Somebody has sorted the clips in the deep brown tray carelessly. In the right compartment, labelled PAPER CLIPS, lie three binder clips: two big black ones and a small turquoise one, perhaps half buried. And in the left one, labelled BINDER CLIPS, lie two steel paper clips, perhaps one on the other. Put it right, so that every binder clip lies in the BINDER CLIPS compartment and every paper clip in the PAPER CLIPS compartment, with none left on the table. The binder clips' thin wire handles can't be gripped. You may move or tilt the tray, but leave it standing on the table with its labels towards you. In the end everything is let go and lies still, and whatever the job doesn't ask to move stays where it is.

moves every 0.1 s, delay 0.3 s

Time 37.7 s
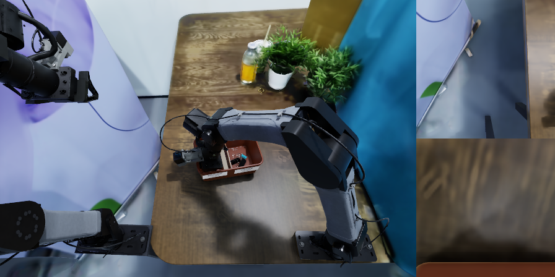C556 R492664329479598496482501598023 L416587342502588547600498499089

R505505500500500498494
R505506500500500498494
R505506500500500498495
R504505500500500498495
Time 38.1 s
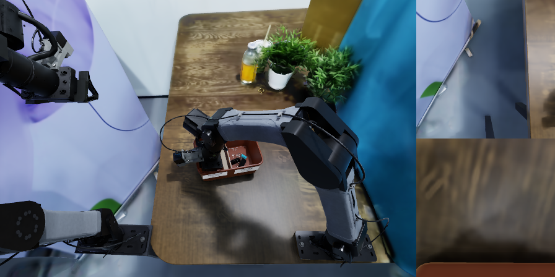C556 R492664329479598496482501598015 L416587342502588547600498499089

R505505500500500497495
R504505501500500497495
R504505501
R504505502
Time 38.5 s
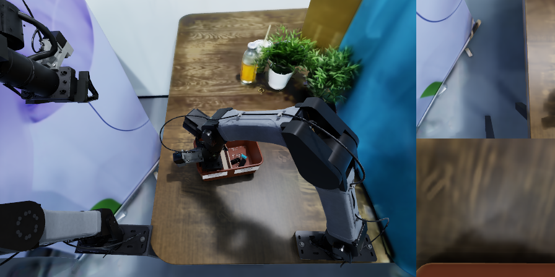C556 R491664328479598495482501598005 L416587342502588547600498499089

R504505502
R503505502
R503502502
R502498503
R502498503
R501498504
R501498504
R501498504
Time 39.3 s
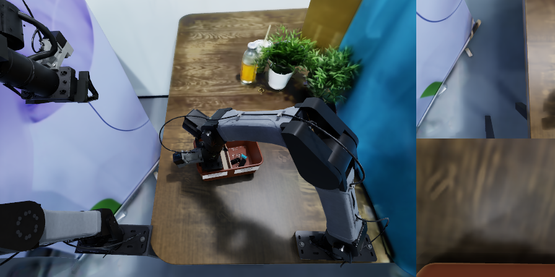C556 R492664328480598495482501598000 L416587342502588547600498499089

R501498504
R501498504
R500498504
R500498503
R499498502
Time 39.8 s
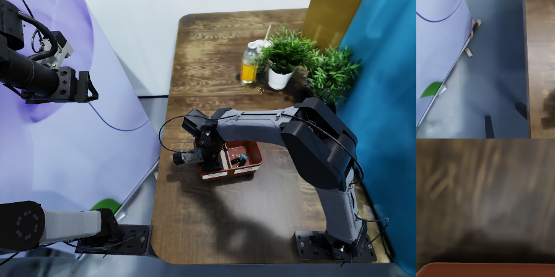C556 R492664328480598495482502598000 L416587342502588547600498499089

R499498502
R499498502
R499498501
R499498500
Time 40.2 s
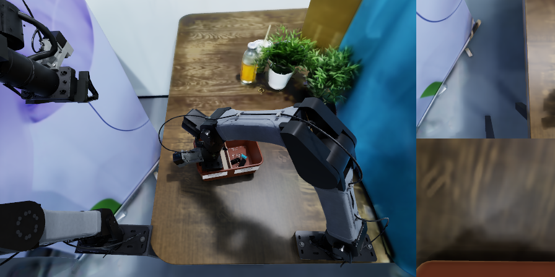C556 R492664329481598495482501598000 L416587342502588547600498499089

R499498500
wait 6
R499488500
R499478500
R496478502501499503500
R490481504502499506500
